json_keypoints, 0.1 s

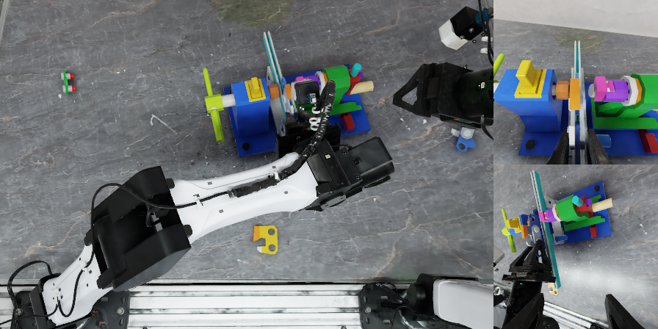R 290 -253 250, 31 40 -86, 0 -91 -42, 60. L 322 -88 128, 85 19 -49, 22 -98 0, 18. Camera 3 6 815, 32 -1 -95, -1 -100 1
{"right": {"points": [252.2, -300.1, 353.7, 289.5, -216.2, 266.7, 289.6, -289.0, 233.3]}, "left": {"points": [219.6, -110.3, 187.6, 325.6, -106.2, 128.4, 317.4, -69.0, 128.5]}}

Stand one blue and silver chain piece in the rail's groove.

{"right": {"points": [252.5, -300.1, 353.8, 289.7, -216.1, 266.8, 289.8, -289.1, 233.4]}, "left": {"points": [220.9, -110.7, 185.0, 324.6, -98.2, 125.0, 320.2, -78.7, 124.9]}}
